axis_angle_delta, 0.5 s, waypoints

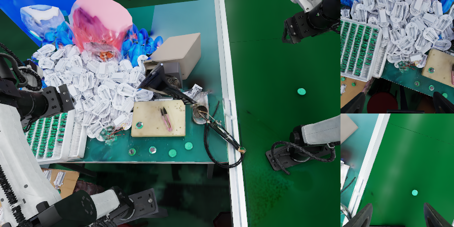R 273 -363 274, 43 -1 -90, 1 -100 1, 72. L 275 360 302, 46 2 -89, 3 -100 0, 94. Camera -105 58 755, 48 1 -88, -27 -95 -15

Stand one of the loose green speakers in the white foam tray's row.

right position: -4.4 -7.7 -16.6; rotation: -0.10 -0.78 0.62 17.1; gripper: 4.4
